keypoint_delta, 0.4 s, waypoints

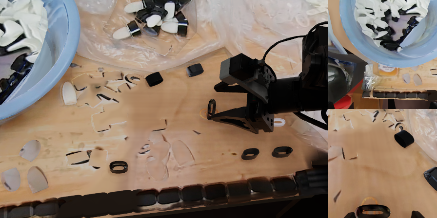R 127 676 360, -84 52 15, 15 -3 99, 55. L -307 389 239, -7 90 44, 99 1 14, 92. Camera 699, 4 89 45, 100 -4 0

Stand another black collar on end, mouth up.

R494510496499496486498503495 L500500500
